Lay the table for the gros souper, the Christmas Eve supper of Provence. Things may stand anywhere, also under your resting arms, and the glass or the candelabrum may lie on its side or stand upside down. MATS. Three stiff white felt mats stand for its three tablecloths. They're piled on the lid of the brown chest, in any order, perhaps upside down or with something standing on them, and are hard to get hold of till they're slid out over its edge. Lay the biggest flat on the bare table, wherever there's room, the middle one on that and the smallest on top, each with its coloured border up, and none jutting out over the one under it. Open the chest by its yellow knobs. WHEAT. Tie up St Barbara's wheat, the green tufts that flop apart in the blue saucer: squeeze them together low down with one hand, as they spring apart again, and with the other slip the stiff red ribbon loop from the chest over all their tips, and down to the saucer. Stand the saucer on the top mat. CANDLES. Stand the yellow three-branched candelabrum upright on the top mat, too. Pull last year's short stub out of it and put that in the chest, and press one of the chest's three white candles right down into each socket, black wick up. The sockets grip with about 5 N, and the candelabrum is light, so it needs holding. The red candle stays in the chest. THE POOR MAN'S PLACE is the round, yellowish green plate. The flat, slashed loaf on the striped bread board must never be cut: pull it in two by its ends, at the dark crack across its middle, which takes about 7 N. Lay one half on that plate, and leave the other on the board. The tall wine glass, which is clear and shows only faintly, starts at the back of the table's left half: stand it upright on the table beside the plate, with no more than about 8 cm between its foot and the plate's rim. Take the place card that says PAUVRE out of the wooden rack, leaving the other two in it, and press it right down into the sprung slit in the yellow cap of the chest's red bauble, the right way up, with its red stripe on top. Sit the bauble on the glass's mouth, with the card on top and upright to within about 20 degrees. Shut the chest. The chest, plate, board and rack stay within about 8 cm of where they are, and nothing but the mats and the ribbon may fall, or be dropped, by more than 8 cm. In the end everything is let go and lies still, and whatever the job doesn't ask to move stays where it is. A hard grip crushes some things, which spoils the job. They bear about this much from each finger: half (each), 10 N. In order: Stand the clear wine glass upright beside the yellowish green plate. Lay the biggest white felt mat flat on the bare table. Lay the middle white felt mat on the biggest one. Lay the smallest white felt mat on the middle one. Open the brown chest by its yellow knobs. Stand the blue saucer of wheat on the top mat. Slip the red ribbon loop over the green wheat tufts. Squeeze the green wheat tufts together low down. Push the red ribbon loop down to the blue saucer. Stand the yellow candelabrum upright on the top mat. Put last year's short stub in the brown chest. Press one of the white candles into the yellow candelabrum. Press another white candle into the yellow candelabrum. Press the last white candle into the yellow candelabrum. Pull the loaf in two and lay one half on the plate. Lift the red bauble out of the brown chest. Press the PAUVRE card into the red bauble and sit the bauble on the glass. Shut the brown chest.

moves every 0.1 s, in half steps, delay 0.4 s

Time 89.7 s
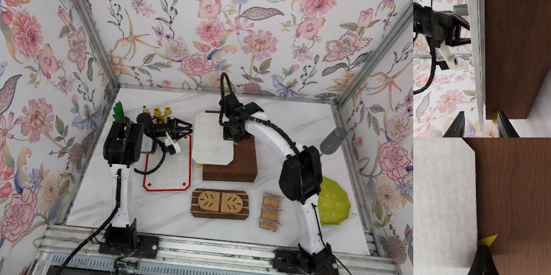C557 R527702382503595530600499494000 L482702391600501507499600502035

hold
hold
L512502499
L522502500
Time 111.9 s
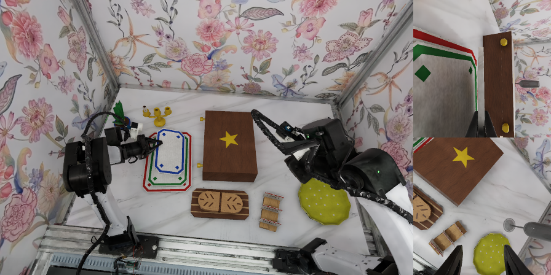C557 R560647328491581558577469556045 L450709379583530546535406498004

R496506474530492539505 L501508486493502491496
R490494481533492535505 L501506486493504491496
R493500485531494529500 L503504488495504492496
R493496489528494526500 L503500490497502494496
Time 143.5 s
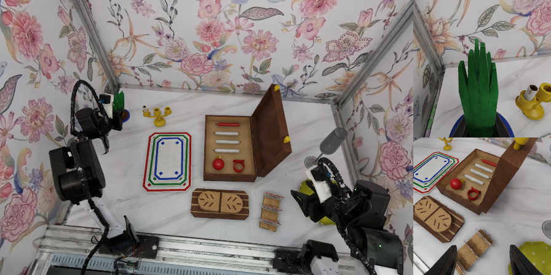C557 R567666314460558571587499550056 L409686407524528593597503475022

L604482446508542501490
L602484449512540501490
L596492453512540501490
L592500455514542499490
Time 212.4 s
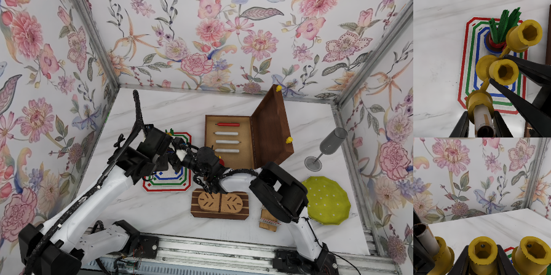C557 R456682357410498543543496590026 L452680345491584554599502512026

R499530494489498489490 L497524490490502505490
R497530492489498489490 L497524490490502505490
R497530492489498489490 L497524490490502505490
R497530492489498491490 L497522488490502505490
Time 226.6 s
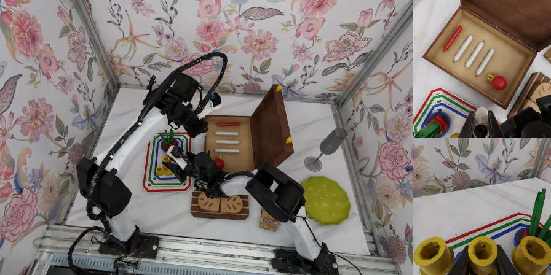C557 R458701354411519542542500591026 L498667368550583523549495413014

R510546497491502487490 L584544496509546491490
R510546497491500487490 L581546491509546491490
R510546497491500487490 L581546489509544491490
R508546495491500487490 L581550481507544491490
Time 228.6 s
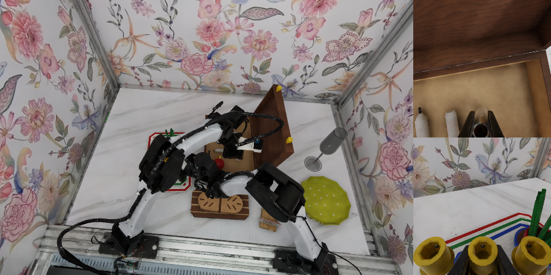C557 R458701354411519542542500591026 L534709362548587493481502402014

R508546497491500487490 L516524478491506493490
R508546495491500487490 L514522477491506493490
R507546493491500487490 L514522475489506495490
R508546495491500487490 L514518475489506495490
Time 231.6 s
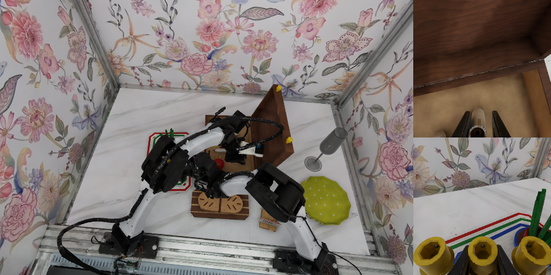C557 R458701354411519542542500591026 L537714359551585488476501403025

R508546495491500487490 L473406533513490509500
R508546495491500487490 L473414551526484516500
R508546495491500487490 L464430564532478525500
R508546495491500487490 L459448576537474533495
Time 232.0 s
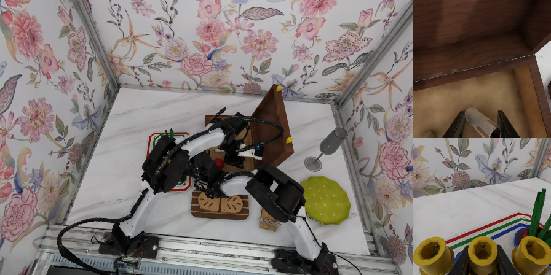C557 R458701354411519542542500591026 L536714357548586484476496403035

R508546497491500487490 L460460586539472537495
R510546497491500487490 L464480592538472537494
R508546495491500487490 L468502585533472535500
R508546495491500487490 L470504563525478528500
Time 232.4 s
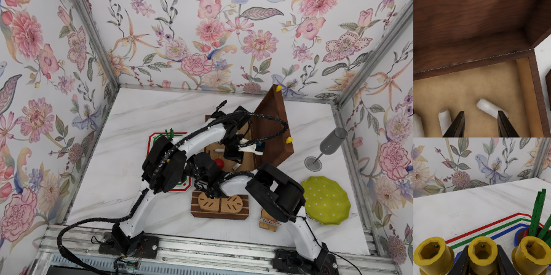C557 R458701354411519542542500591026 L533708361541591492479501402035

R507546493491500487490 L471500555524480524500
R508546495491500489490 L475490553526480520500
R508546495491500487490 L481484554528482518500
R508546495491500487490 L486482545523484512500
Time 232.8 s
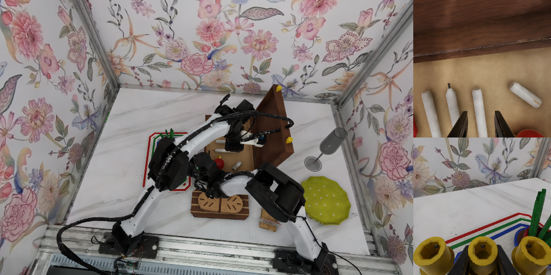C557 R458701354411519542542500591026 L531706371528596509486513402029

R508546495491500487490 L484482540521484512495
R508546495491500487490 L481482538521484512495
R508546495491500487490 L483482538521484512500
R508546495491500487490 L483484538523484512500
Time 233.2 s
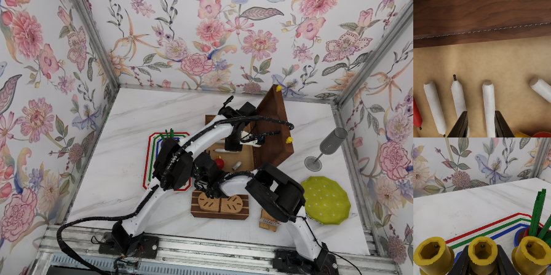C557 R458701354411519542542500591026 L528711376515597518489520402029

R510546497491500487490 L485480535521486510500
R510546497491502487490 L485478534521486508500
R508546495491500487490 L485478532519486506500
R508546495491500487490 L487478529516488505500
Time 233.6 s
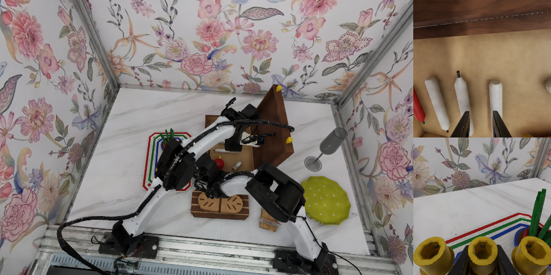C557 R458701354411519542542500591026 L527712378509597522491523403024

R510546497491500487490 L490478527514488503500
R508546495489500487490 L492478525514490501500
R508546495491500487490 L494478525512490501500
R507546493491500487490 L494476525512492499500
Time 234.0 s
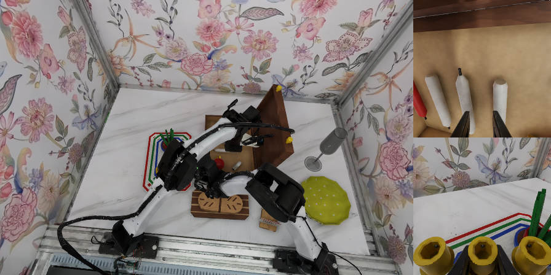C557 R458701354411519542542500591026 L525713379503596527492527404024

R508546495491500487490 L494476525512492499500
R508546495489500487490 L496476520510492499500
R508546495491500487490 L498478518510494497500
R508546495491500487490 L499482512506496497500
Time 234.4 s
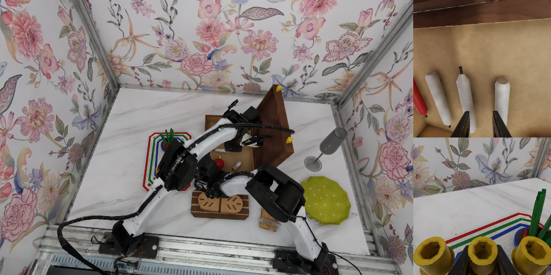C557 R458701354411519542542500591026 L525714379502596528492528404024

R508546495491500487490 L496494504
R508546495491500487490 L500494502
R508546495491500487490 L500494500
R508546495491500487490 L500494500
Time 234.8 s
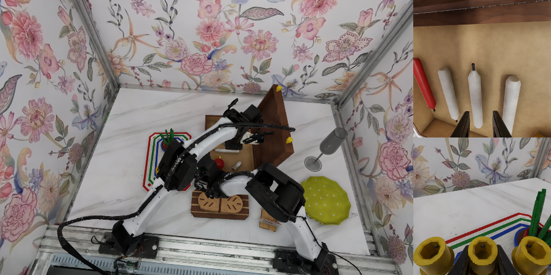C557 R458701354411519542542500591026 L525712381501595532495532405024

R508546495489500487490
R510546497489502487490
R508546495491500487490 L498508504
R508546495491500487490 L497518510
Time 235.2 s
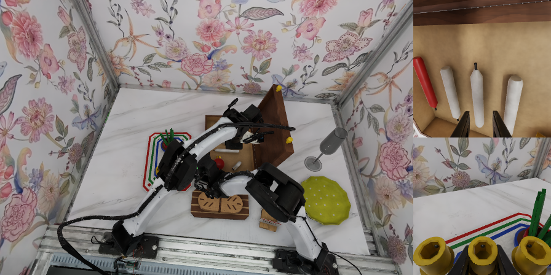C557 R458701354411519542542500591026 L525711382501594533496533406024

R508546495491500487490 L497528514500498500500
R510546495491500487490 L495534516
R508546497491502487490 L495540516
R510546497489502487490 L493546515
R508546495491500487490 L493546511
R510546497491500487490 L493546509
R510546497491500487490 L495546509
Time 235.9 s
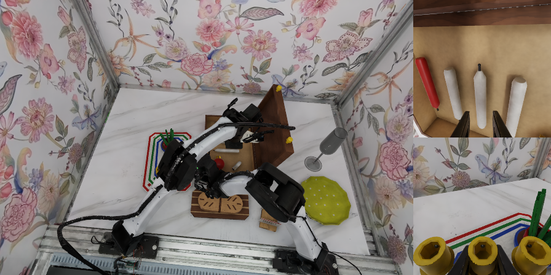C557 R458701354411519542542500591026 L525711383502594534496534406024

R508546495489500487490 L495546509
R507546493489500487490 L493544507
R507546493491500487490 L493540507
R508546495491500487490 L492534505
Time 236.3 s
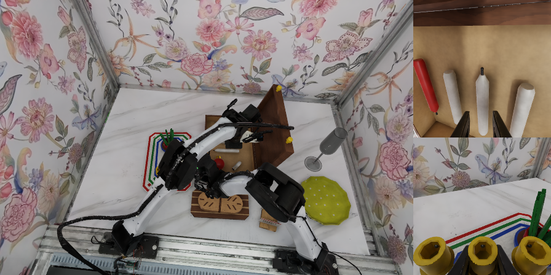C557 R458701354411519542542500591026 L525713384502594534497534406024

R508546495491500487490 L492532505
R508546495491500487490 L492530503
R508546495491500487490 L492530503
R508546495489500487490 L494528501
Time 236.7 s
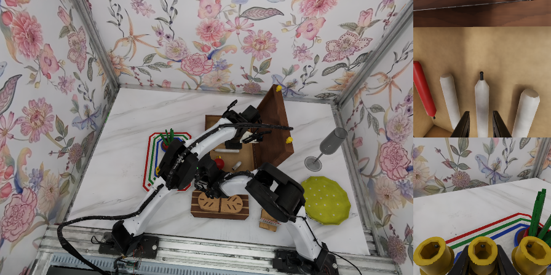C557 R458701354411519542542500591026 L525715385502594534497534406024

R508546495489500487490 L496520500
R508546495491500487490 L500508500
R508546495491500487490
R508546495491500487490
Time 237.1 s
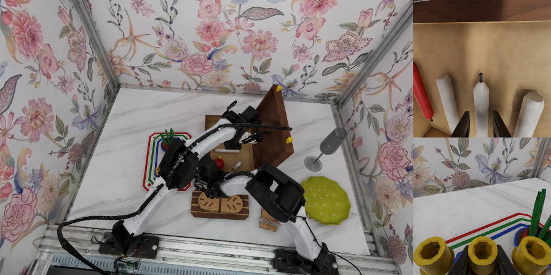C557 R458701354411519542542500591026 L525718385501594534498534406024

R508546495491500487490 L500504500500500500489
R508546495489500487490 L500502500500500500489
R508546495489500487490 L500502498500500500494
R508546495491500487490
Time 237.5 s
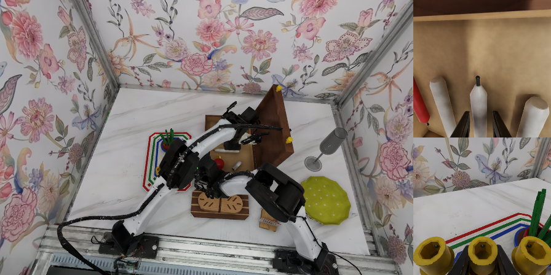C557 R458701354411519542542500591026 L525719386501594533497533406024

R508546495491500487490
R508546495491500487490
R510546495491500487490 L500500498500500500492
R508546495491500487490 L500500498500500500492
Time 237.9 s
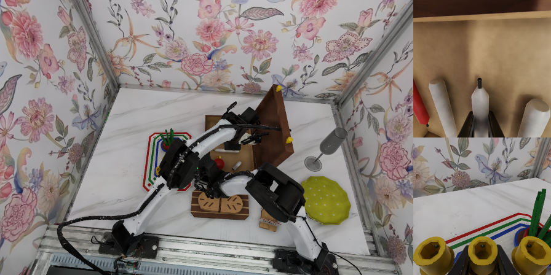C557 R458701354411519542542500591026 L525719386501594533497533406015

R508546495489500487490 L500500498500500500493
R508546495489500487490 L500500498500500500494
R510546497491502487490 L500500498500500500494
R508546495491500487490 L500498498
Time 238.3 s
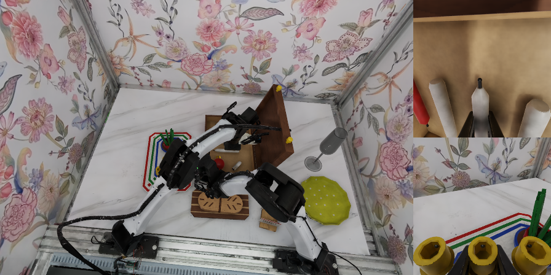C557 R458701354411519542542500591026 L525719386501594533497533406014

R508546495491500487490
R510546497491500487490 L498488496
R508546495491500487490 L495478492
R508546495489500487490 L493466491
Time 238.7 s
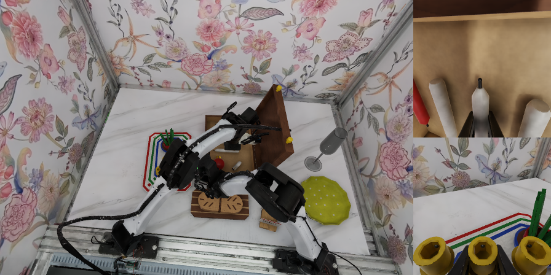C557 R458701354411519542542500591026 L525719386501594533497533406014

R508546495489500487490 L491454489
R508546495491500487490 L491452489
R508546495491500487490 L491450489
R508546495491500487490 L493450491
R508546495491500487490 L493450491
R508546495489500487490 L493450491
R508546495489500487490 L493450491
R508546495491500487490 L493450491
R508546495491500487490 L497450494
R508546495491500487490 L504456502505500493490
R508546495491500487490 L509466507505500493490
R508546495489500487490 L509482507505500493490
R508546495489500487490 L507498505
R508546495491500487490 L504506504
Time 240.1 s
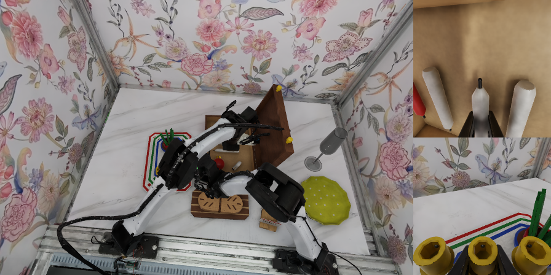C557 R458701354411519542542500591026 L522716383498595531496531405014

R508546495491500487490 L502510502
R508546495491500487490 L502510502
R508546495491500487490 L500510500
R508546495489500487490 L500506500
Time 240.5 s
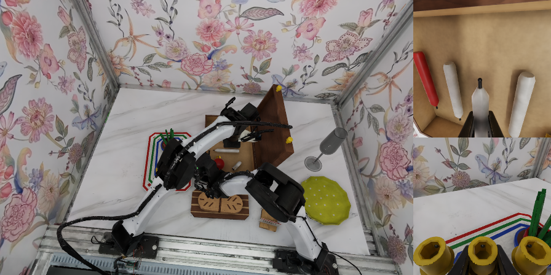C557 R458701354411519542542500591026 L523712384501594533497533406014

R508546495489500487490
R508546495491500487490
R508546495491500487490
R508546495491500487490 L498482500502504496490
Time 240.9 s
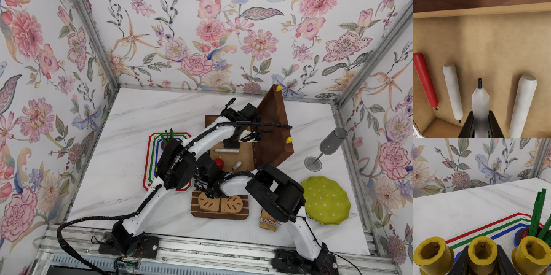C557 R458701354411519542542500591026 L523713384501594534497534406014

R508546495491500487490 L496462500503508490490
R508546495489500487490 L488430501508516477490
R508546495489500487490 L484402505511522467490
R508546495491500487490 L479388508514526457490
R508546495491500487490 L481388512516530450490
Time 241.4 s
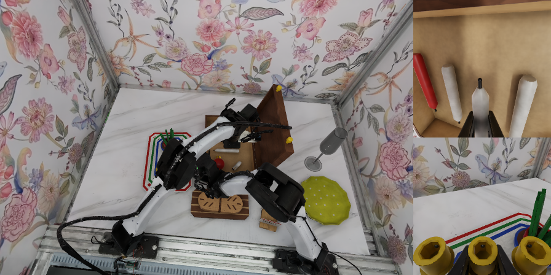C557 R458701354411519542542500591026 L523713384501594533496533406014

R508546495491500487490 L480408504513532449490
R508546495489500487490 L482422500509534449490
R508546495489500487490 L484434495507534447490
R508546495491500487490 L485438491507534443490
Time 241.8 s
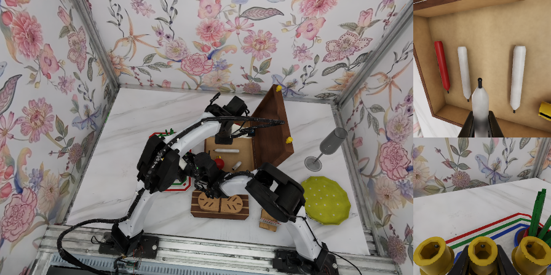C557 R458701354411519542542500591026 L516700383517592535494537407014

R508546495491500487490 L483446488505532441490
R508546495491500487490 L483450486503532442490
R508546495491500487490 L481456488501528440490
R508546495489500487490 L479462486498524438490
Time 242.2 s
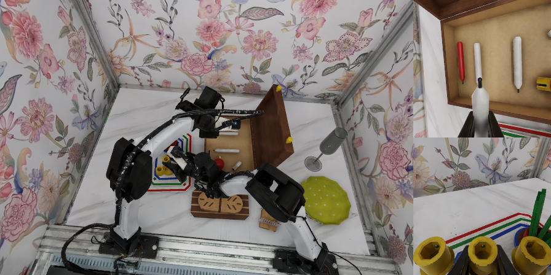C557 R458701354411519542542500591026 L508688382541584535493541409014

R508546495489500487490 L477466486496518438490
R508546495491500487490 L475462486494514438490
R508546495491500487490 L473454490494508438490
R508546495491500487490 L471450493492504438490
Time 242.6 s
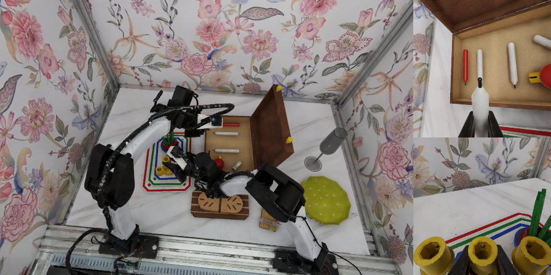C557 R458701354411519542542500591026 L499683380563571529496541409014

R508546495489500487490 L469446493490498439490
R508546495489500487490 L467444493491494441490
R508546495491500487490 L465444487491490443490
R508546495491500487490 L462444483491488445490
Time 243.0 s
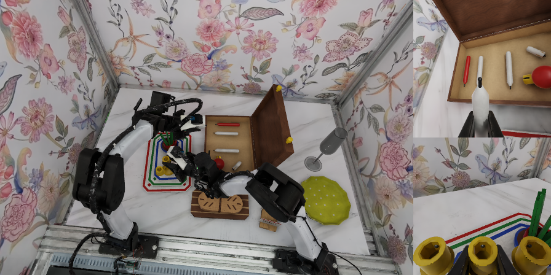C557 R458701354411519542542500591026 L490682379580554527506537407014

R508546495491500487490 L462448479493486448490
R508546495489500487490 L460452478495484450490
R508546495489500487490 L459468472494484456490
R508546495491500487490 L461480465495484462490
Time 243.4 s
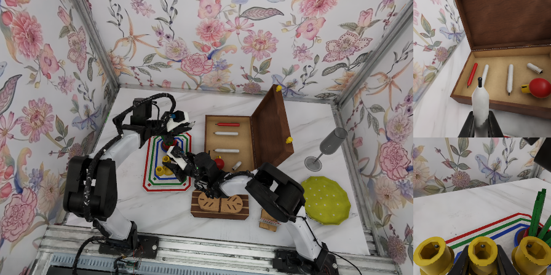C557 R458701354411519542542500591026 L482678377588535532524527407014

R508546495491500487490 L476480478500492474490
R508546495491500487490 L478482478500492476490
R508546495491500487490 L478484480502490478490
R508546495489500487490 L476494476498490480490
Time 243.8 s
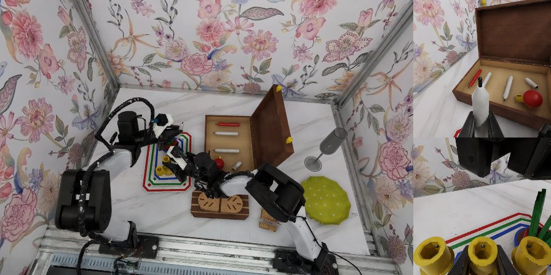C557 R458701354411519542542500591026 L473676373589518542541514410014

R508546495489500487490 L480494482500490482490
R508546495489500487490 L483492490505492484490
R508546495491500487490 L485498493505492486490
R508546495491500487490 L488496499505494489490
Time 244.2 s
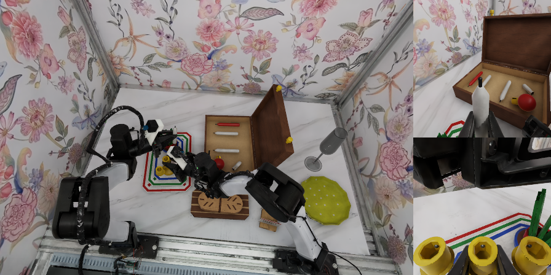C557 R458701354411519542542500591026 L469676369587511548548507412014

R508546495491500487490 L490504505503496492490
R508546495491500487490 L493514507499496494490
R508546495489500487490 L495524507498496496490
R508546495489500487490 L497520506
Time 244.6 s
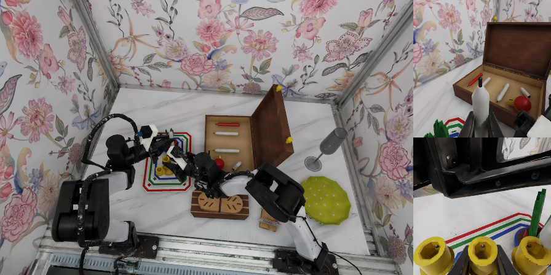C557 R458701354411519542542500591026 L466676365585504552552502415014

R508546495489500487490 L497516508
R508546495491500487490 L497516508
R508546495491500487490 L497518508
R508546495491500487490 L497516506
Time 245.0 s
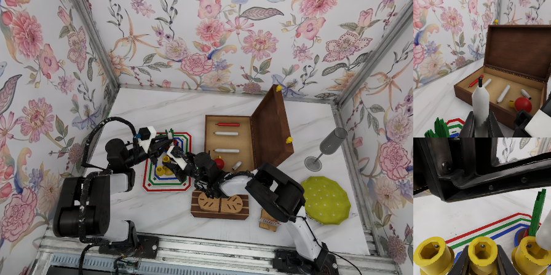C557 R458701354411519542542500591026 L465677364585501553553501415014

R508546495491500487490 L497514506
R508546495489500487490 L497514506
R508546497489500489490 L497514508
R508546495491500487490 L497512506
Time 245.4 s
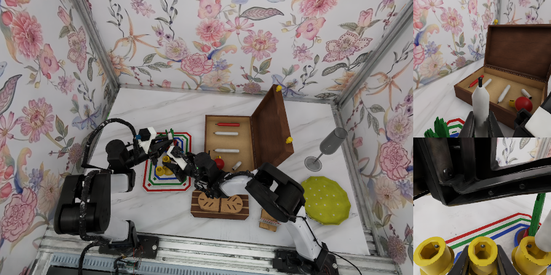C557 R458701354411519542542500591026 L465678364584501553553502416014

R508546495491500487490 L498506504
R508546495491500487490
R508546495491500487490
R508546495489500489490
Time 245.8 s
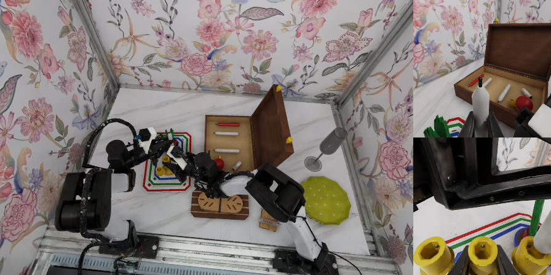C557 R458701354411519542542500591026 L465679364584501554554501416014

R508546495489500487490
R508546495491500487490 L498500500
R508546495491500487490
R508546495491500487490 L498504500
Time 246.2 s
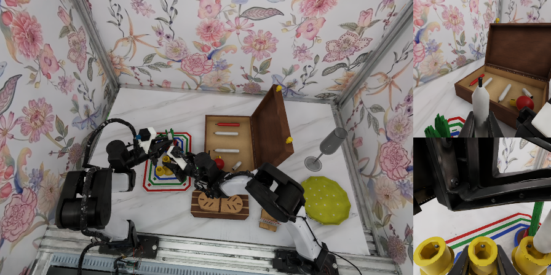C557 R458701354411519542542500591026 L465679365584501554554501416014

R508546495489500487490 L498506500498500500490
R508546495489500487490 L498510500496500498490
R508546495491500487490 L498512502494500499490
R508546495491500487490 L500516502494500499490
R508546495491500487490 L500516502
R508546495491500487490 L500512500496500500490
R508546495489500487490 L500508500
